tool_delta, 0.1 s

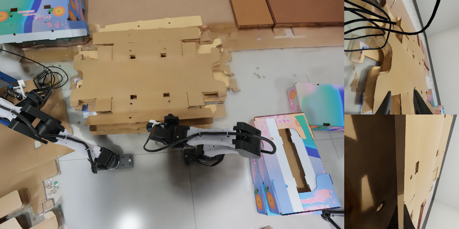R 17 894 338, -7 55 83, -4 -83 55, 3. L -552 821 430, 48 28 83, 47 -88 3, 28. Camera 1017, 3 93 36, 100 -3 0

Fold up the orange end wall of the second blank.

R498498501500500498497 L500500500500500500501
